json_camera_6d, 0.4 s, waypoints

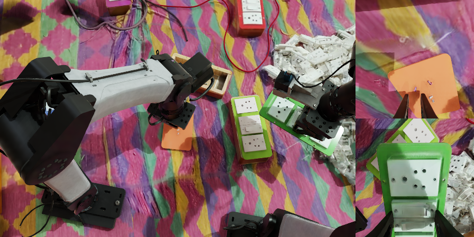R 282 1 590, -13 25 96, 56 -78 28, 56. L -15 5 713, -1 34 94, 89 43 -15, 18. Camera 704, 0 -33 -94
{"right": {"position": [0.282, 0.001, 0.590], "rotation": [-0.817, -0.575, 0.041, 0.563, -0.779, 0.276], "gripper": 0.056}, "left": {"position": [-0.015, 0.005, 0.713], "rotation": [0.452, -0.839, 0.302, 0.892, 0.428, -0.146], "gripper": 0.018}}

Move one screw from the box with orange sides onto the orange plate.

{"right": {"position": [0.282, 0.001, 0.590], "rotation": [-0.817, -0.575, 0.041, 0.563, -0.779, 0.277], "gripper": 0.049}, "left": {"position": [-0.009, -0.021, 0.661], "rotation": [0.517, -0.806, 0.288, 0.856, 0.489, -0.169], "gripper": 0.019}}
